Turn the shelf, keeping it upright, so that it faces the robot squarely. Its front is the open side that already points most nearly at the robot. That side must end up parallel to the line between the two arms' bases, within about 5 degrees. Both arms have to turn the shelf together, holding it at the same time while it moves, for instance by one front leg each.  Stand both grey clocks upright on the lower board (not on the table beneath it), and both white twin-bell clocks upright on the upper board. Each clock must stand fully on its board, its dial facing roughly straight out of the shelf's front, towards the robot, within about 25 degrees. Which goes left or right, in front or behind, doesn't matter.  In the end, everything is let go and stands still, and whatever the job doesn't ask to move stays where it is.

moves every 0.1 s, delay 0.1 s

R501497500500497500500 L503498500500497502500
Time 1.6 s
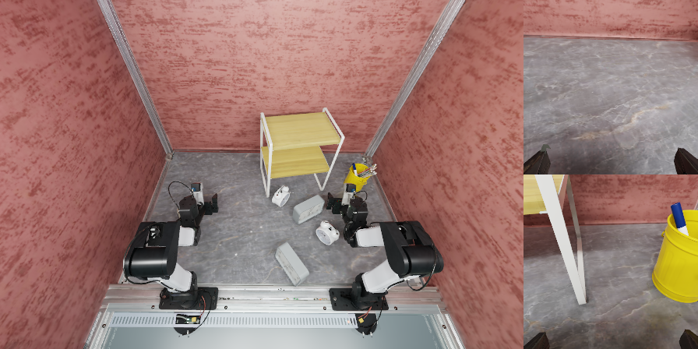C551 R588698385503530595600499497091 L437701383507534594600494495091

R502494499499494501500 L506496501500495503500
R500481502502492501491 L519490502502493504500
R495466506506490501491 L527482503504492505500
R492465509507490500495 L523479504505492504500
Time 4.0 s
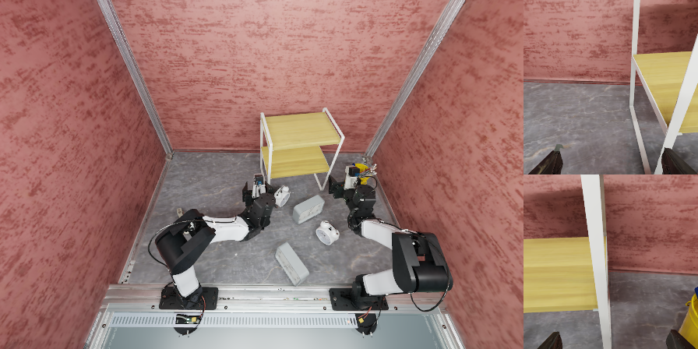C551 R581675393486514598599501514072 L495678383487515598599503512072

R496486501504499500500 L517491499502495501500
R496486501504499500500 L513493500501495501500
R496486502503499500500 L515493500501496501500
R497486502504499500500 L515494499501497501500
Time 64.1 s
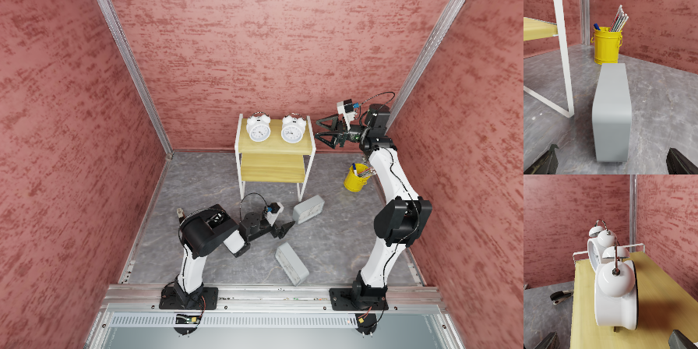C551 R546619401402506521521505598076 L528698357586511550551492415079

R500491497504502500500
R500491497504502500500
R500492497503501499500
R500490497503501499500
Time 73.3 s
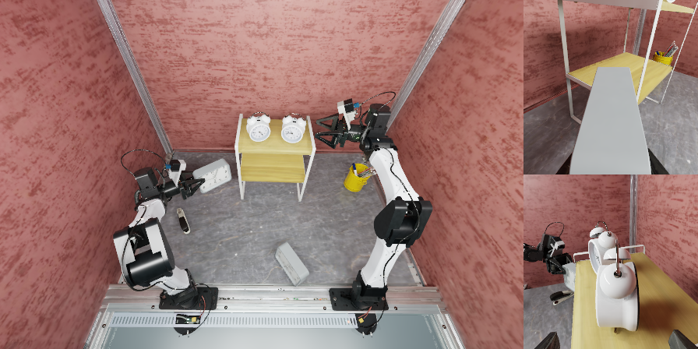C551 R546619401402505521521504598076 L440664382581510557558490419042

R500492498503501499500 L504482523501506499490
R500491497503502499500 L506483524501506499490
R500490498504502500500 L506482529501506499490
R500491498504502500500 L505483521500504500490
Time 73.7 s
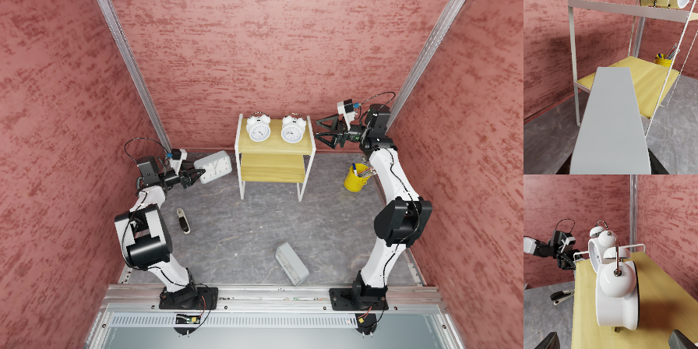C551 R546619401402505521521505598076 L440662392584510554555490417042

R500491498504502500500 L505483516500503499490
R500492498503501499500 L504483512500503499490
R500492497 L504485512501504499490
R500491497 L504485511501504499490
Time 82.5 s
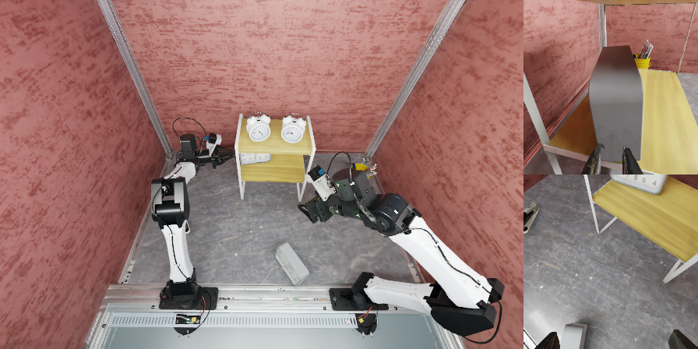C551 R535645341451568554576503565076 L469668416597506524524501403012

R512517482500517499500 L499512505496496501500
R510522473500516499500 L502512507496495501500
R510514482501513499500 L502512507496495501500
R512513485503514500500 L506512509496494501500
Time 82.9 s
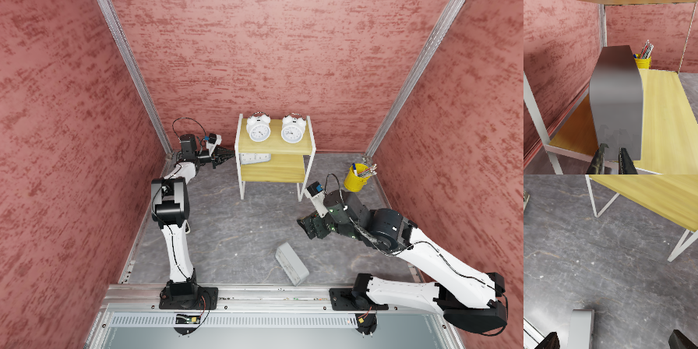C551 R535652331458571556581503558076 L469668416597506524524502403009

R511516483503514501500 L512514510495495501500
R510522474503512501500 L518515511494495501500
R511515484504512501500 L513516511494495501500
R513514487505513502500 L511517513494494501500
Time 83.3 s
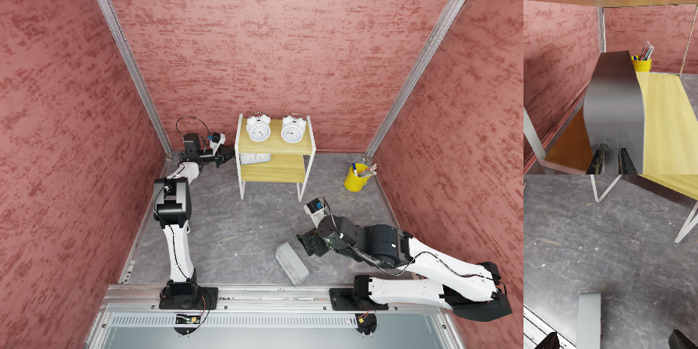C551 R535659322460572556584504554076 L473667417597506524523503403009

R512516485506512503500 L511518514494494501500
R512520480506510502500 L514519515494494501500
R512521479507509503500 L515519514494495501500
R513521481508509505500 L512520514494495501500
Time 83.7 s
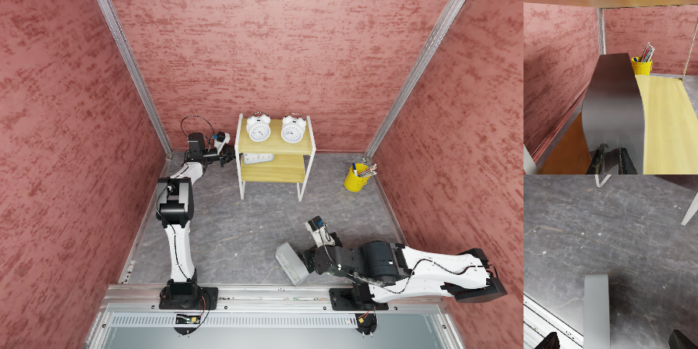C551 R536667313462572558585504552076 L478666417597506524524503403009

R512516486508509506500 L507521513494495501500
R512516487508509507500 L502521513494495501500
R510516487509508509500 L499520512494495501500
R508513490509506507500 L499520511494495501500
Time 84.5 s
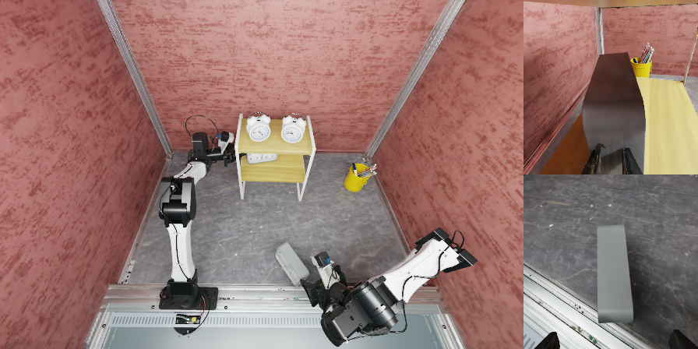C551 R539684295456567560585508553076 L481667418597506523523503403018

R505501501509503507500 L457520492492497501510
R504497504509502506500 L461515491493497500524
R503496505510500504500 L471508490494498500524
R502494507510499502500 L478505489495498500514
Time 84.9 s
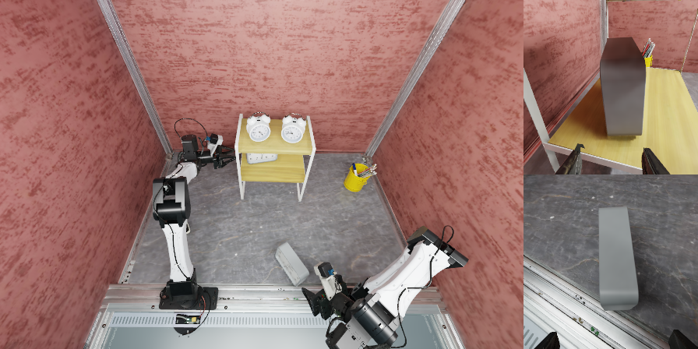C551 R540688291455565562585510551076 L469670417597506524524500403049

R502494507510499501500 L481504491496498501500
R502492508510499501500 L484505493496498501500
R502492508510498501500 L485506495496498501515
R502491510510498501500 L487503497497497501515
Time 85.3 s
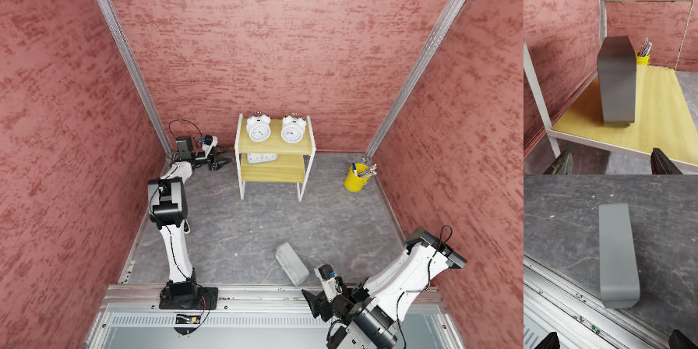C551 R540689290455564562585511551076 L464670415597507524524499403059

R502491510510498501500 L487501498497497501508
R501490510510499501500 L486501498497497500500
R501490510510499501500 L487499499498497500505
R501490509510498501500 L487498500498497501505
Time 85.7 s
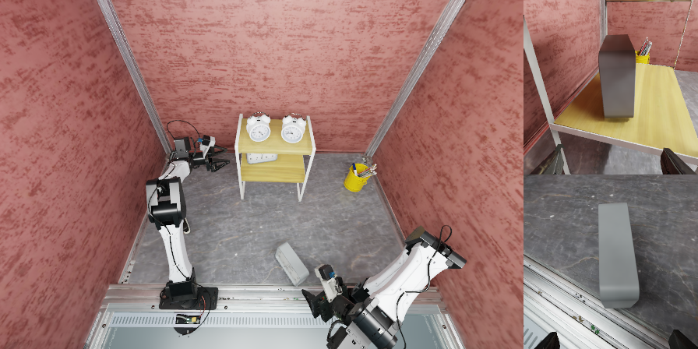C551 R541689290455564562585511551076 L462670414597507524524498403071

R501490509510498501500 L490498500498497501500
R501490509510498501500 L492499500498497501500
R501490510510498501500 L494504499497498500500
R502490510510498500500 L494505499497498500500
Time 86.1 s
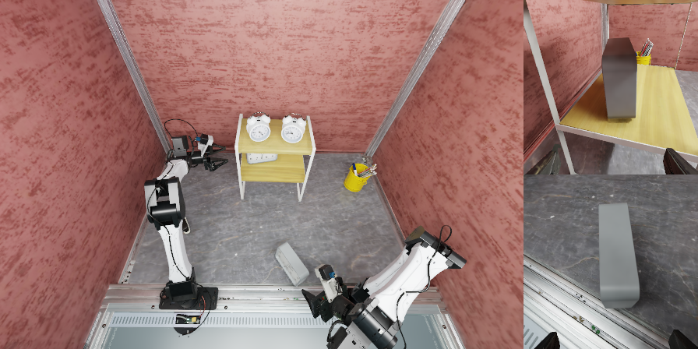C551 R541689290455564562585511551076 L460668415597507525525500403075

R502490510510498500500 L494505499497498500500
R502490510510498500500 L494505499496497501500
R502490510510498500500 L494505499497497501500
R501490509510498500500 L494505500496497501500
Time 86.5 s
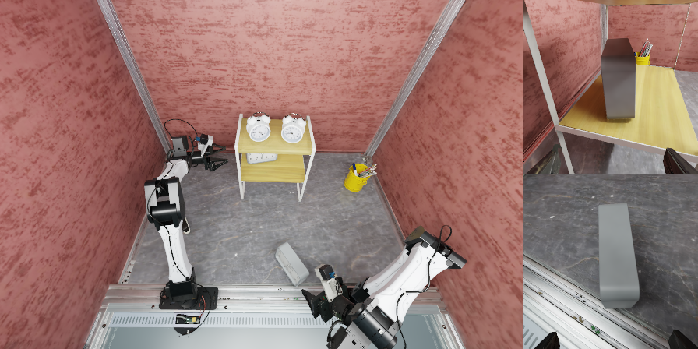C551 R541689290455563563585511551076 L461668414597506525525500403075

R501491508509498501500 L494504500497497501500
R500493506506499501500 L494504500497497501500
R500495505505499501500 L493504500497497501500
R500496504504499501500 L493504500497497501500
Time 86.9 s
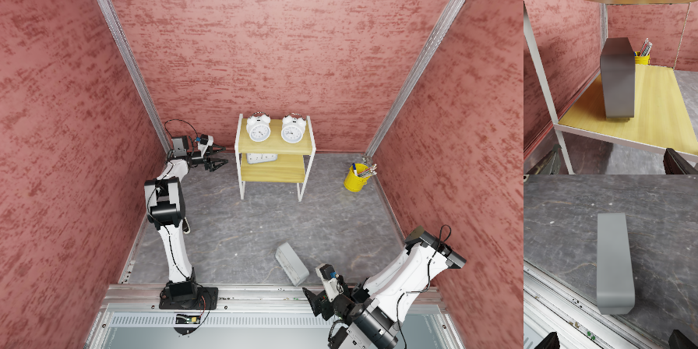C551 R541688292454561565585508552076 L461668414597507524524500403075

R500496504504500501500 L494503500497497500500
R500496504504500501500 L494503501497497500500
R500496504504500501500 L493503501497497501500
R499496503504499501500 L494505499496497500500
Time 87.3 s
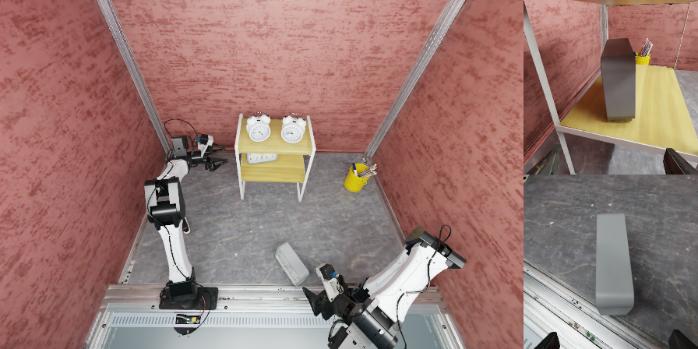C551 R541688292454561565585508552076 L460668415597506525525501403075

R499496503504499501500 L494506499495497500500
R499496503504499501500 L494505500496497500500
R499496503504499501500 L494506499495497500500
R499496503504499501500 L494506499495497500500
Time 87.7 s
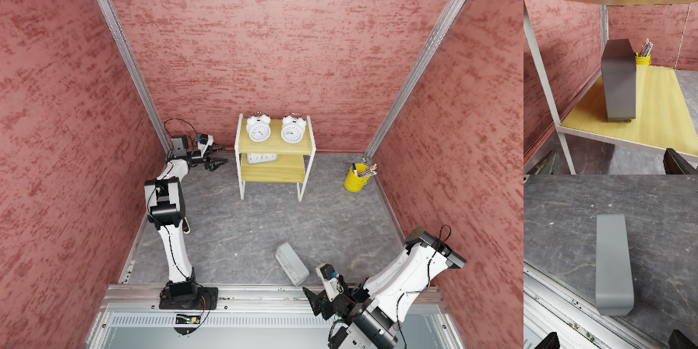C551 R541688292454560565585508552076 L460668415597506525525501403075

R499496503503499500500 L494506499495497501500
R500497503 L494507499495497501500
R500498502 L494506499495497500500
R500498502 L494505500496497501500
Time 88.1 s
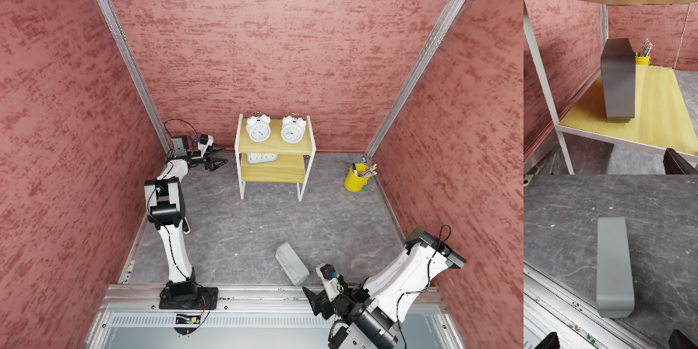C551 R541687292453559566585508553076 L461668414597506524525500403075

R500498502 L494505500497497501500
R500498502 L494505500496497501500
R500498502 L494504500497497501500
R500498502 L494504500497497500500
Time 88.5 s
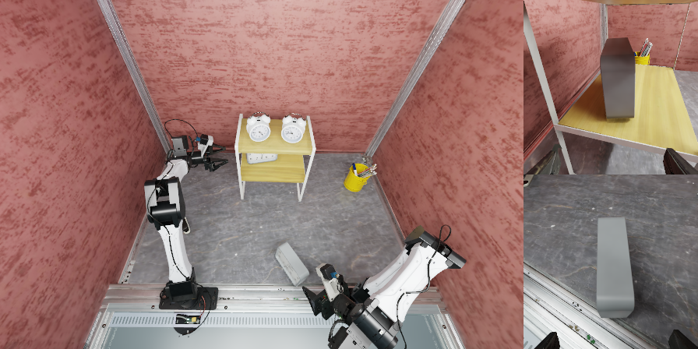C551 R541687292453559566585508553076 L461668414597507524524500403075

R500498502 L494504500497497501500
R500499501 L494504500497497501500
L494505500496497500500
L494505500496497500500
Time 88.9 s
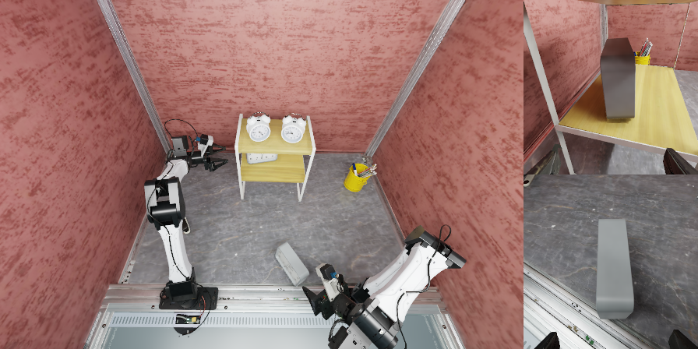C551 R541687292453559566584507554076 L461668414597506524524501403075

L494505500496497500500
L494506499495497500500
L494507499495497500500
L494507498495497500500
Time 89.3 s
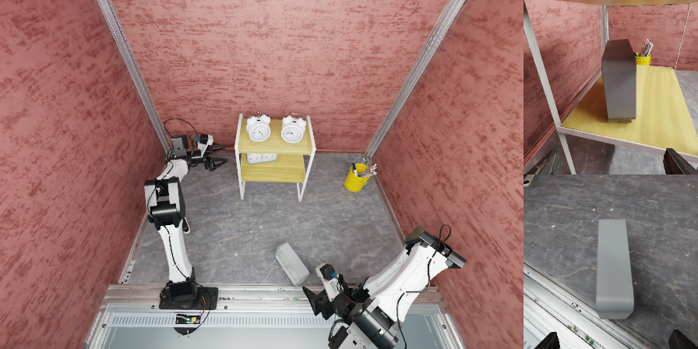C551 R541687292453559566584507554076 L460668415597506525525502403075

R496503501501499502500 L494507498495497500500
R492506502502499504500 L494507498495497500500
R488513507503499505500 L494506498495497501500
R485518510503499506500 L494506498495497501500
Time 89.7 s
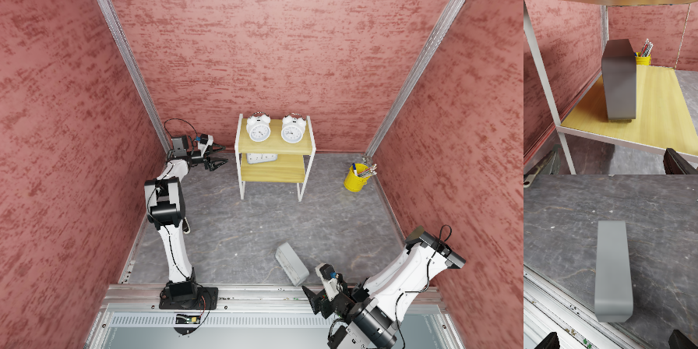C551 R540688294453557567584506554076 L460668415597506525525501403075

R484519510503498507500 L494506499495497500500
R483517508502498507500 L494504500496497501500
R482513505502498507500 L494504500497497501500
R482511504501498507500 L494504500496497501500
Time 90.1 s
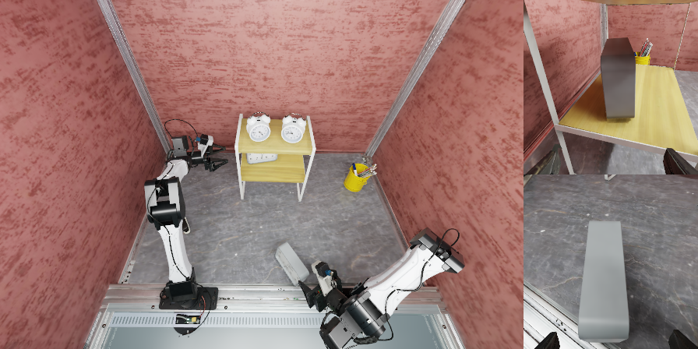C551 R539695299452552570584504554076 L461668414597506524525500403075

R483510503501498507500 L494504500497497501500
R483509502501498507500 L494503500497497501500
R483508502501498507500 L494503501497497501500
R484507502500499507500 L494503501497497501500
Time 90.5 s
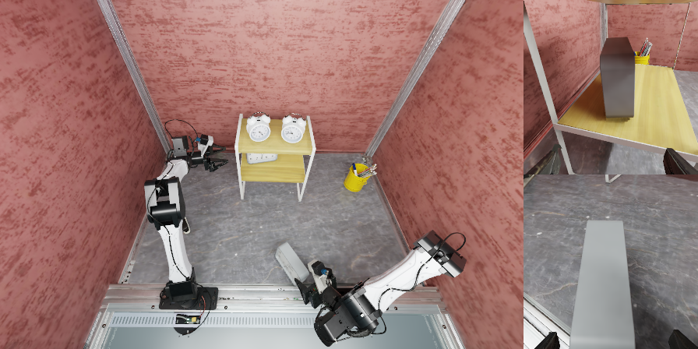C551 R537699302450549572584504555076 L461669414597507524524500403075

R486508502500499506500 L494503501497497501500
R486507502500499506500 L494503501497497501500
R489507502500499505500 L494504501497497501500
R491505502500500504500 L494504501497497501500
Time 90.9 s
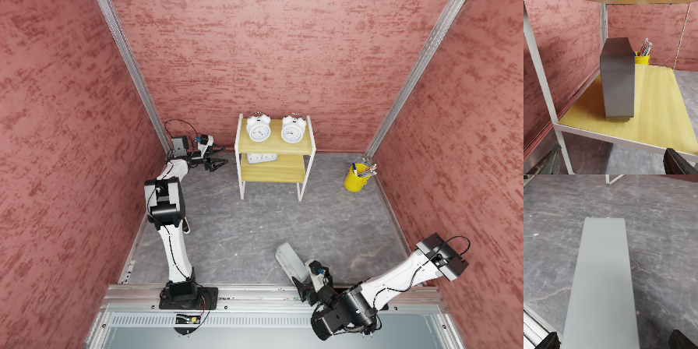C551 R535703304450547573583504555076 L461668414597507524524500403075

R492502499500500504500 L494504501497497501500
R492500498499500504500 L493504501497497500500
R493499498499500504460 L494504501497497500500
R494499498498500504460 L494504500497497501500
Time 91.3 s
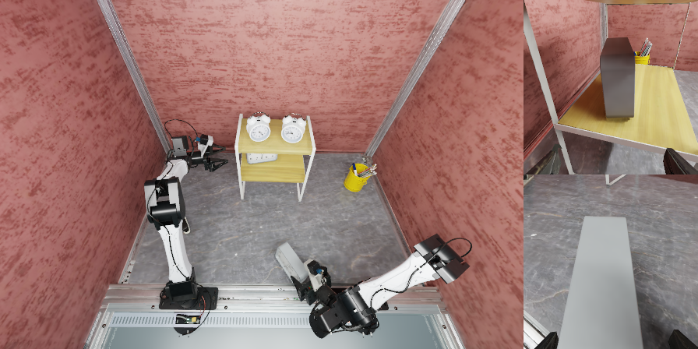C551 R535704305450545574583503555067 L460668414597507525525500403075

R495499498498500504460 L495505500497498501500
R497500498498500503460 L496505499496498500500
R497500498498500503460 L495504500497497501500
R497500498498500503460 L496504500497497500500
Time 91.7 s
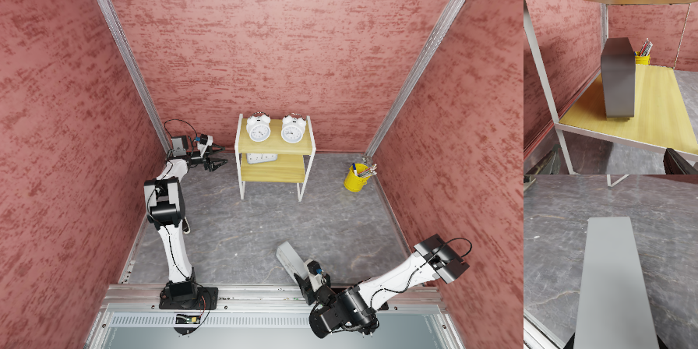C551 R534704304449545573583504555042 L460668414597507525525500403075

R499495500499500501490 L496505500497498500500
R502490501500500499490 L495505500497497500500
R502476500500500498490 L495505500497498501500
R499463498499499499490 L496505500497498501500
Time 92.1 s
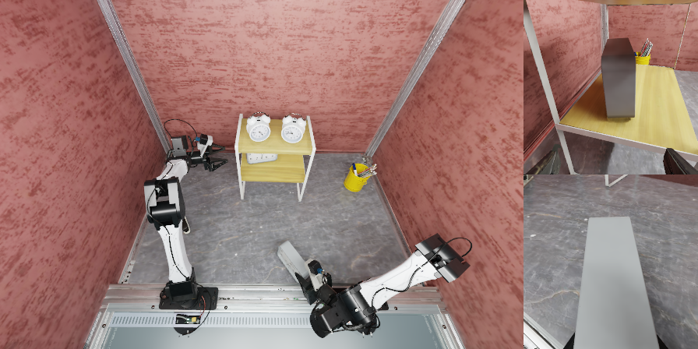C551 R536703305450545574583501555042 L460668414597507525525500403075

R491455499494502496490 L496505500496498500500
R488456503491505491490 L496505500497497500500
R487467510488508485490 L496506500497497500500
R488478512486507482490 L496507500496498500500
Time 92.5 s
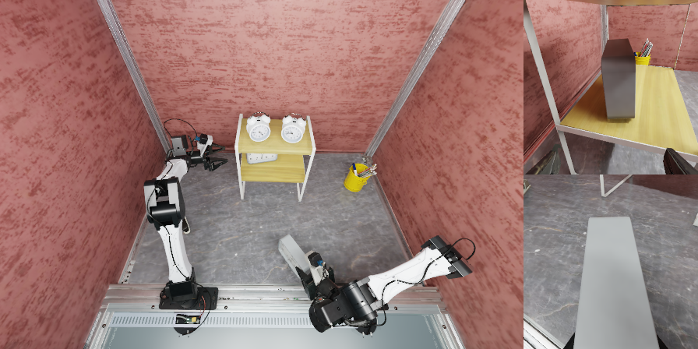C551 R534689307456551574586500551042 L460668414597507525525500403075

R490488515483506482490 L496505500497498501500
R490491516480505483490 L495504500497498501500
R492488522477502487490 L496504501497498501500
R493487526476500489490 L495505501497497500500
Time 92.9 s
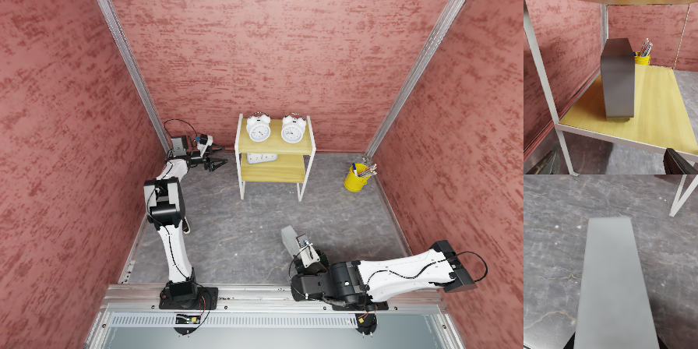C551 R533685315479569570591488540042 L460668414597507525525500403075

R493490515481496494490 L495506501497497500500
R496488513485491499490 L496507501497497500500
R499486514487488502490 L496506500496498500500
R503479523488490506490 L496506500496498501500
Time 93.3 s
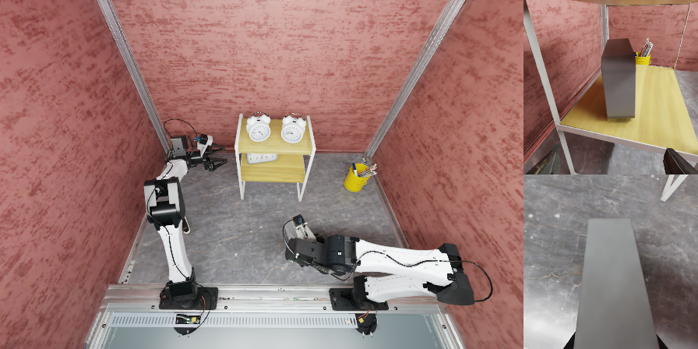C551 R536683323490582556591484539042 L460668414597506525525501403075

R505471527492488509490 L496506500496498501500
R504469524495485511490 L495505500497498501500
R503471521497483511490 L496507501497497500500
R503471522500481511490 L496507501497497500500
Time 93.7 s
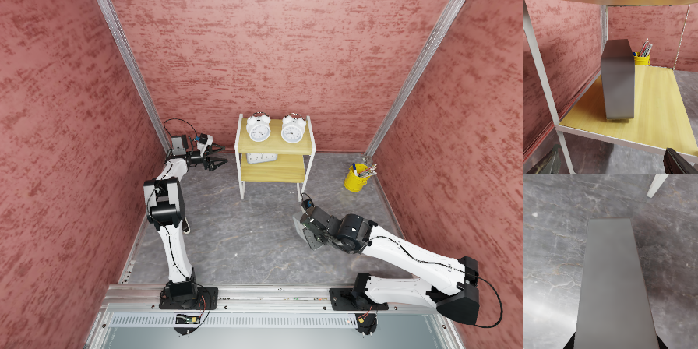C551 R545679333489588547590489542042 L460667414597507525525500403075

R503470524501480512490 L496507501497497500500
R500471523503481512490 L496506500497498501500
R499469525504480512490 L496506500497498501500
R500468528506478513490 L496505500496498500500
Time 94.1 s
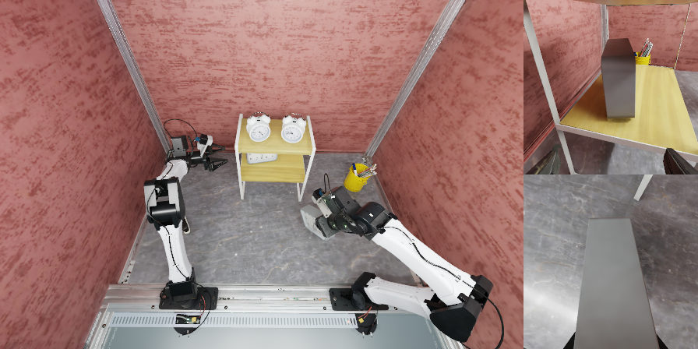C551 R555676340484590542587493549042 L460668414597507525525500403075

R498468527506479513490 L495505501497498500500
R500469531507479513490 L495506501497498500500
R500469533508478514490 L496506501497498500500
R501469534509478515490 L496506501497498500500
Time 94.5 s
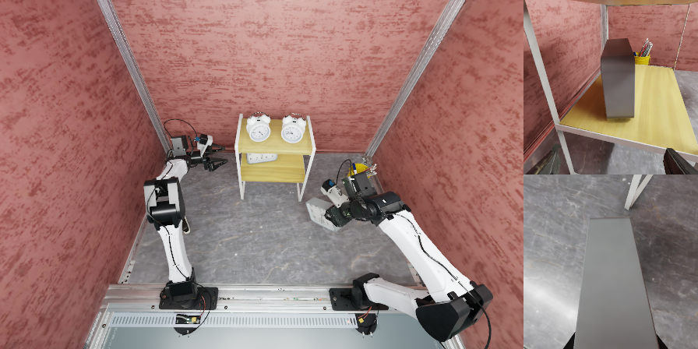C551 R563672347476589538582497557042 L460668414597507525525500403075

R504468537512479516490 L496506501497498500500
R503467537514479518490 L496506500496498500500
R503466539515479519490 L496507500496498500500
R497468532515481517490 L496507500496498500500
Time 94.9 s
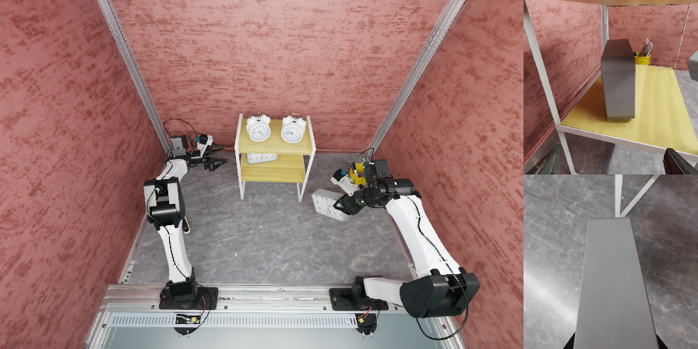C551 R572669356466587536576503564042 L460668414597507525525501403075

R495468533516481518490 L496507500496498500500
R497468535517481520490 L496507500496498500500
R499468537517483520490 L496507500496498500500
R500469543519483522490 L496507500496498500500
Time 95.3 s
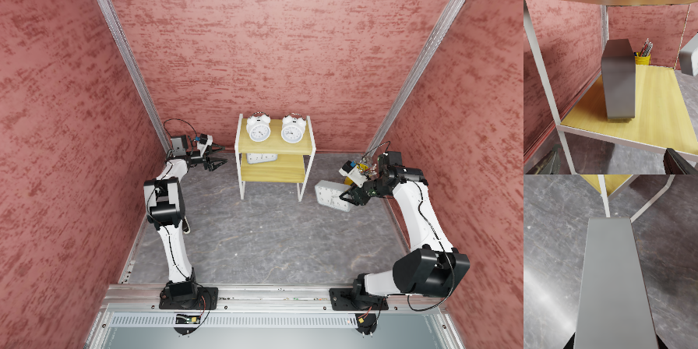C551 R577666365453581536569507572042 L460668414597507525525501403075

R495468542520482524490 L497507500496498500500
R490468534519484522490 L499506500497498500500
R487469531518485522490 L500504500
R486469527517487521490
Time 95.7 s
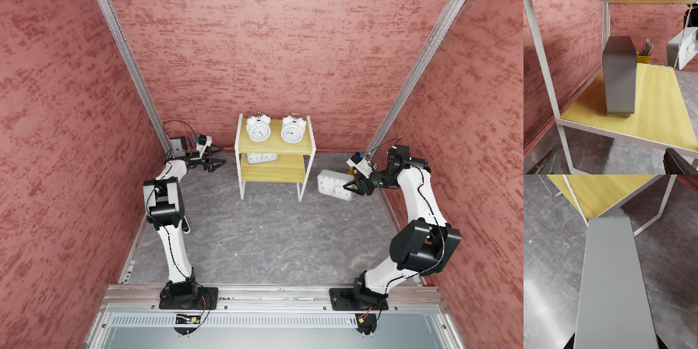C551 R582665375440571536560510579042 L459669414596507526526497403075

R487469529517488521490 L500497502
R488472524515490519490 L500497502
R488473520514492518490 L500497502
R487472518513493517490 L500497502
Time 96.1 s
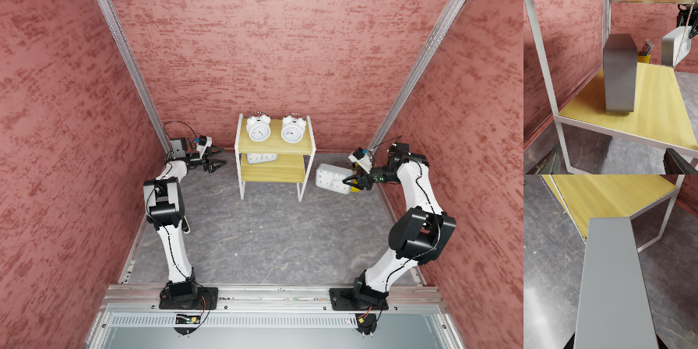C551 R581664381431563536554511584042 L459670414596507526526496404075

R488472518513493517490 L500497502
R489473518512494516490 L500497502
R490475516511494515490 L500497502
R491476515511495514490 L500497501
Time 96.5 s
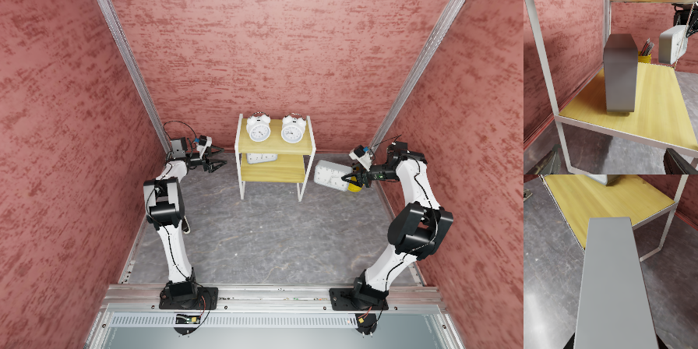C551 R581663385427558536550511586042 L459670414596507526526496404075

R491476516510495514490 L500497501
R491477514510496514490 L500498500
R491476511509496513490
R491476508509496512490
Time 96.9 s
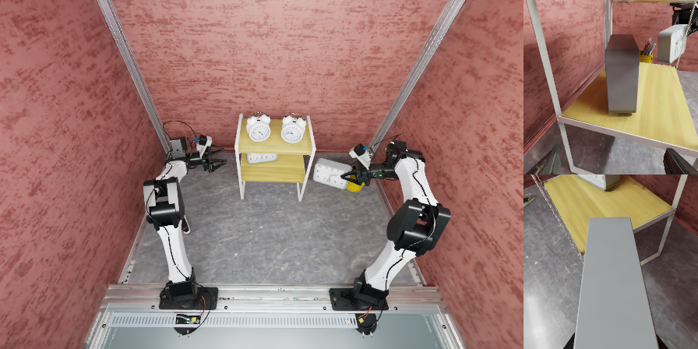C551 R581663387425556535549511586042 L459670414596507527527497404075

R492476508509497512490
R492477508509497512490
R492477508509497512490
R492477508509497512490
R491477508509497511490
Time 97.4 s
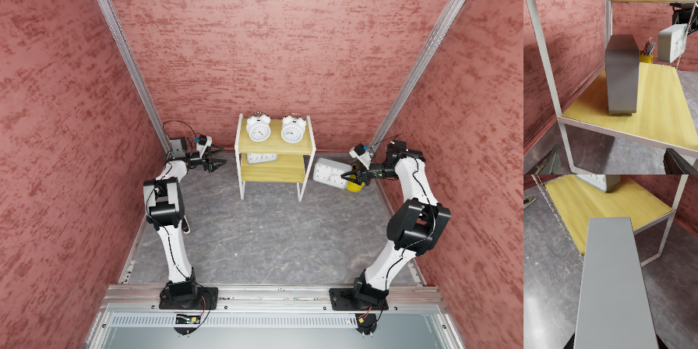C551 R581663387424555535548511587042 L459669414596507527527498404075

R491477508509497511490
R492477508509497511490
R492478507508497511490
R492478507508497511490
R492478508509497511490
R492478508509497511490
R492478508509497511490
R492478508509497511490
R491478508509497511490
R492479507508497511490
R492480506507497511490
